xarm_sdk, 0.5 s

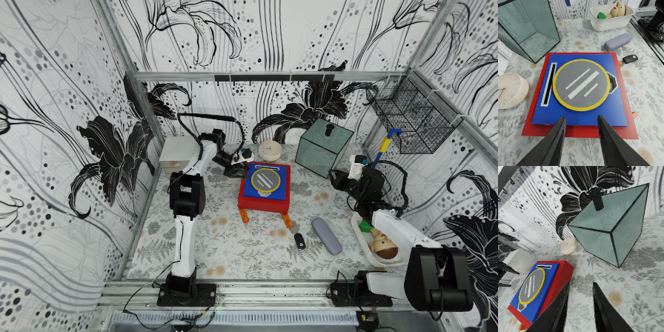R 397 -259 203, 89 28 -36, 9 -88 -46, 35. L 438 100 157, -8 -76 -65, -99 12 -2, 42. Camera -137 80 901, 63 1 -77, 0 -100 -1
right.set_servo_cartesian([396.7, -259.1, 203.1, -127.7, -54.1, -40.4])
right.set_gripper_position(315)
left.set_servo_cartesian([438.1, 100.1, 157.2, -178.6, -49.8, -97.7])
left.set_gripper_position(373)

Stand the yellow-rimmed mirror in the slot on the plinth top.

right.set_servo_cartesian([394.1, -187.4, 169.2, -111.5, -26.2, -31.9])
right.set_gripper_position(308)
left.set_servo_cartesian([438.0, 100.1, 157.1, -178.6, -49.8, -97.8])
left.set_gripper_position(355)
